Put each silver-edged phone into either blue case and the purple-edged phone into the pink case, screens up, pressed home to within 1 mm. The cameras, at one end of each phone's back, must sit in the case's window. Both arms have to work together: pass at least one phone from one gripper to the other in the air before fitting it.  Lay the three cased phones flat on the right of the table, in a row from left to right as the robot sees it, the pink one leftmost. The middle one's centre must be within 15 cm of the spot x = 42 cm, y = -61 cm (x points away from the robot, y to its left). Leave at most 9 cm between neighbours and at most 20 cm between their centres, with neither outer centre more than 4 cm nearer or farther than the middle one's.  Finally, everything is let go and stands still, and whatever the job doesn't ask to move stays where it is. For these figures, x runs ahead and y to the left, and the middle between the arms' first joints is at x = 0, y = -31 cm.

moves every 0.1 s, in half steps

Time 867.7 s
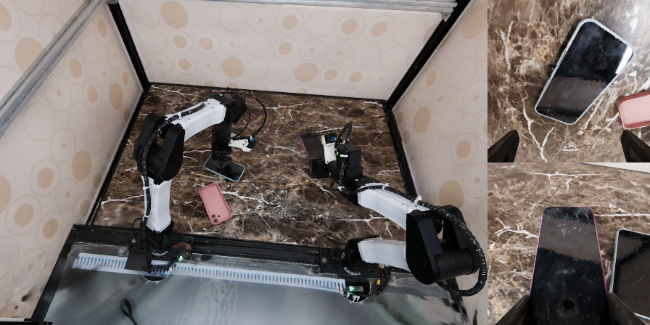C557 R570692376484559579598500519071 L480695381490600500505500400094

R472464497 L499488488496452498500
R446480488 L501486488496446500500
R434476487506506503490 L503488488494442501500
R453470497509510505490 L503494486494456501500
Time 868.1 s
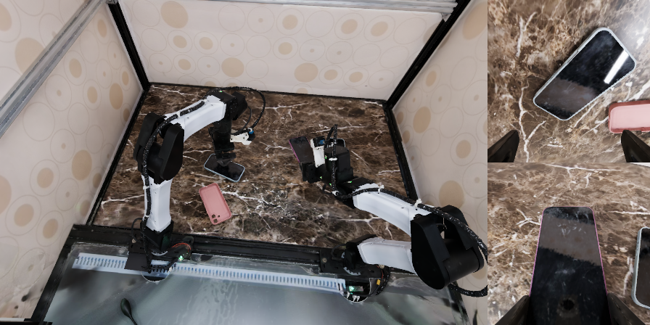C557 R561692372481562576597499525071 L481693381491600499527501404094

R455472497511514505490 L502496484492458501500
R453474497511518505490 L504496483492458501500
R445476496511516505490 L507494487494460501500
R437478495509516507490 L511492487494458501500
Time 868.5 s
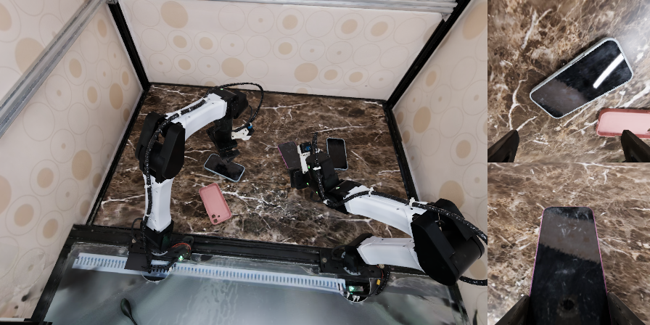C557 R549694367481563575596497527071 L482691381492600497547501412094

R440472500511520507490 L512492485494458501500
R440466504513520509490 L512494485494460501500
R438466502513520509490 L514494482494460501500
R438470499513520509490 L518494482494458501500
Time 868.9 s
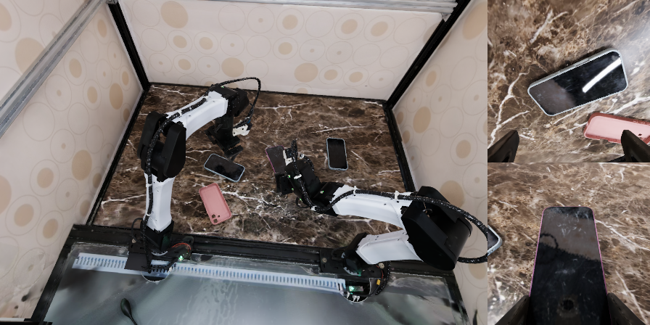C557 R537695363481562576596497527071 L483690382493600496563501422094

R442470500513520509490 L518494484494460501500
R437472497511520509490 L524494483494458501500
R437474497511522509490 L524494481494458501500
R439474498511520507490 L524494479494460501500
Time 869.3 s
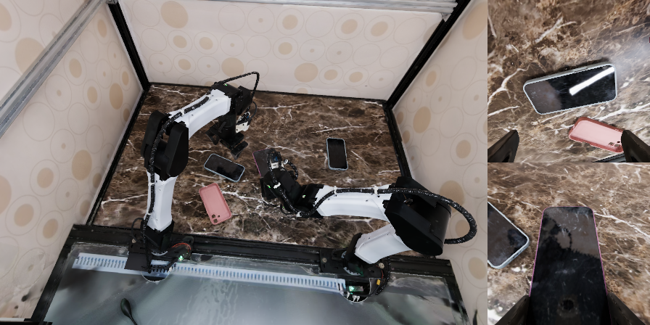C557 R526695359481561577597497526071 L486689382494600495575501434094

R439478494511520507490 L526494479494460501500
R441478494511520505490 L528492481492458501500
R443478494511518505490 L528494481492460501500
R468476503509518505490 L532494481492456503500
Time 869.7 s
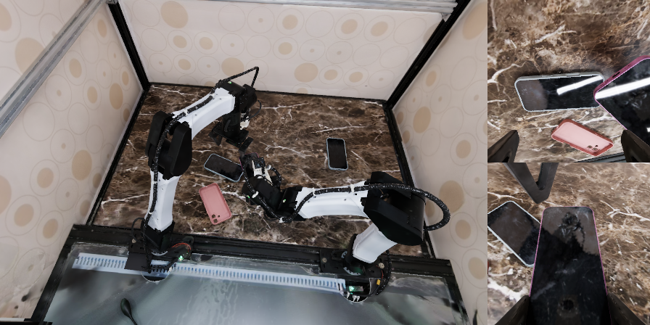C557 R512696355481561577597498525071 L490687382497600494587500451094

R495476513508518503490 L536494476492450503500
R512476517510518503490 L544492477494444503500
R514476519510516501490 L546490475494442503500
R510476519510514501490 L548490475492440503500
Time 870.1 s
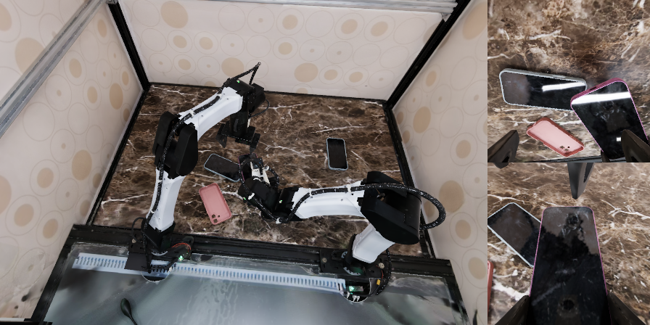C557 R511696355483560578597499522071 L497686381499600494597500474094

R510478517510512501490 L547492473492438503500
R508480515508510501490 L543496471492442503500
R505486512506508501490 L537498470490446503500
R503490508504506502490 L531498473490454503500
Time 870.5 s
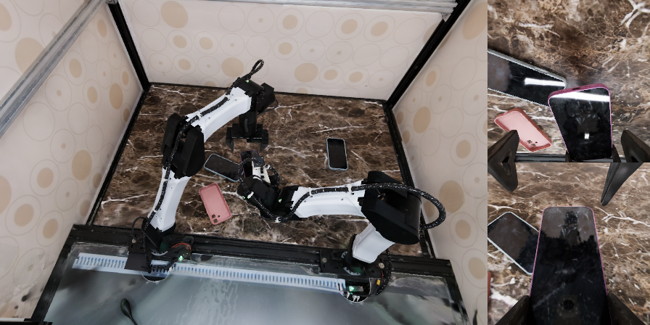C557 R512693356486558581598499518071 L505684380502600494600498500094

R502496504 L520500478492468505500
L511504475492476505500
L505508469492482505500
L504510465492486505500
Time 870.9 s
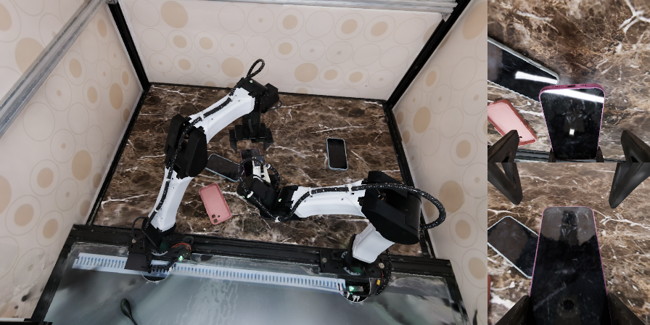C557 R512692357487557581599499517071 L507684379502600493599499512094

L504514463494488505500
L506512465494488503500
L507504469498490500500
L506494477500492498500
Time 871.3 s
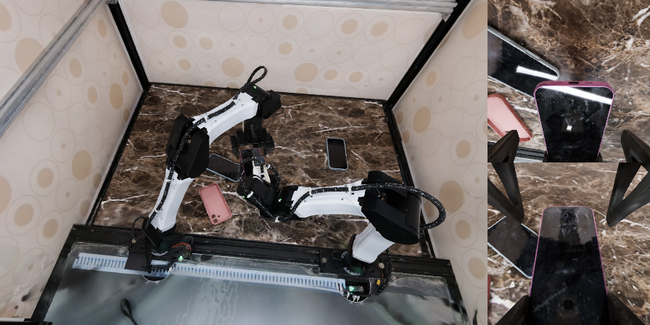C557 R512693357487557581599499517071 L508688376500600491599502516094

L502490480
L500484482
L500482482
L498482482
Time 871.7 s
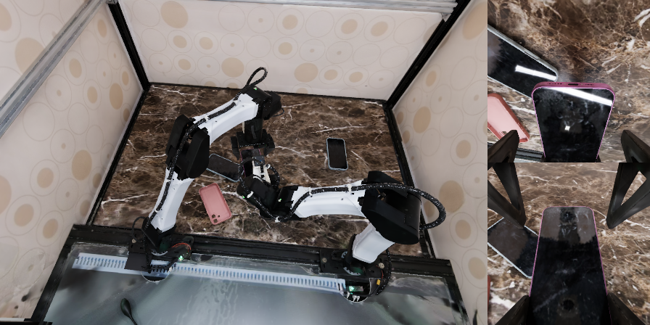C557 R512693357487557581599499517071 L508688376500600491598502518094

L498482482
L498484484
L501490490
L499498494
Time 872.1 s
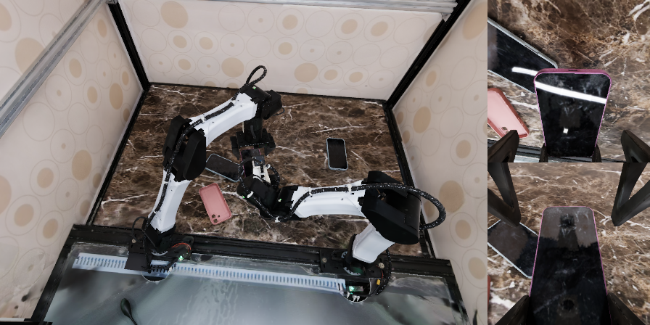C557 R512693357487557581599499517071 L509686374502600492598500518094

L498504496
L496504496
L496504496
L496504498
hold
